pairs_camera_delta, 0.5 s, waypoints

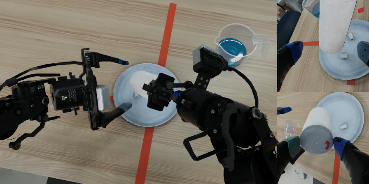R 50 -1 549, -40 -23 89, 84 29 45, 50. L -28 -16 599, 90 -17 41, 8 97 22, 82. Camera 656, 0 -39 -92

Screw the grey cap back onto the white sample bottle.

R: position x=+119 y=-45 z=+23 rotation rx=-26.2 ry=+17.5 rz=-10.8 grip=-25 | L: position x=-95 y=+10 z=+24 rotation rx=-16.5 ry=+0.9 rz=-30.1 grip=+1
